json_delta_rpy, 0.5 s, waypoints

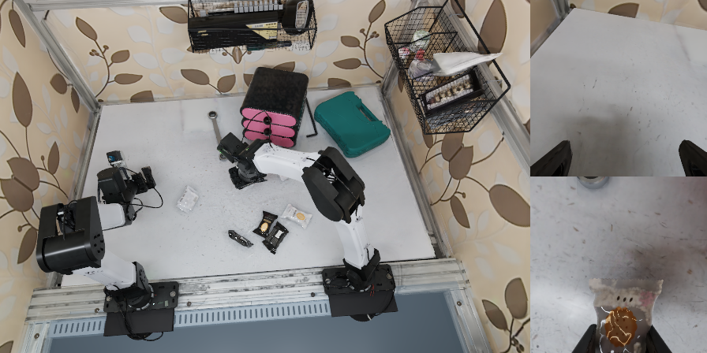R 331 -3 56, 30 10 -95, 36 -93 1, 33. L 373 357 70, 85 6 -52, 14 -98 11, 90. Camera -193 -37 969, 50 -3 -87, -8 -100 -1

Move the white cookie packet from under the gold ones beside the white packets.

{"right": {"position": {"x": -4.4, "y": -3.6, "z": 29.3}, "rotation": {"roll": 0.2, "pitch": -0.1, "yaw": 0.0}, "grip": 0.32}, "left": {"position": {"x": 0.1, "y": 0.0, "z": 0.2}}}
